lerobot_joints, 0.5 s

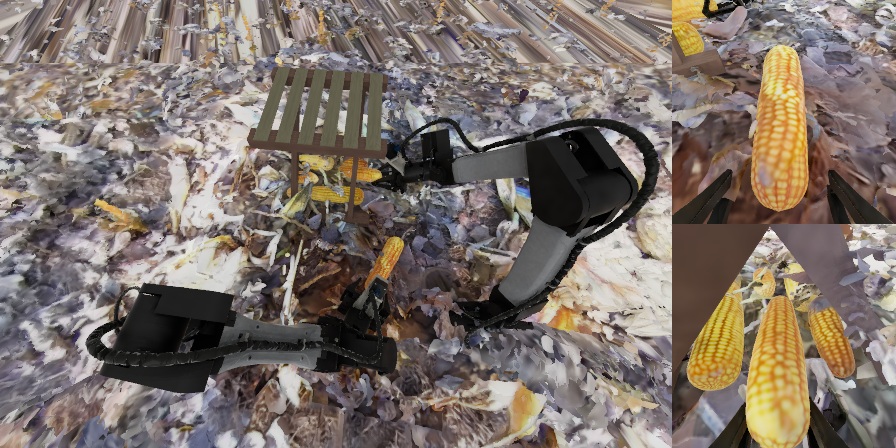R joints 17 117 62 8 -48 -39, 400 -138 51, 22 84 -50, 97 -25 1, 40. L joints -98 128 74 0 -54 -46, 67 -99 21, 75 -45 -48, -54 -84 -5, 72. Camera -34 -1 621, 44 -1 -90, -1 -100 1
{"right_j1.pos": 16.8, "right_j2.pos": 117.0, "right_j3.pos": 61.9, "right_j4.pos": 7.8, "right_j5.pos": -47.8, "right_j6.pos": -39.2, "right_grip.pos": 42, "left_j1.pos": -98.0, "left_j2.pos": 128.0, "left_j3.pos": 73.6, "left_j4.pos": -0.3, "left_j5.pos": -53.9, "left_j6.pos": -45.8, "left_grip.pos": 77}

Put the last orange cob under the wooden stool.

{"right_j1.pos": 21.4, "right_j2.pos": 132.1, "right_j3.pos": 74.0, "right_j4.pos": 11.5, "right_j5.pos": -52.4, "right_j6.pos": -38.8, "right_grip.pos": 0, "left_j1.pos": -97.0, "left_j2.pos": 128.5, "left_j3.pos": 73.0, "left_j4.pos": 3.0, "left_j5.pos": -52.5, "left_j6.pos": -44.6, "left_grip.pos": 0}
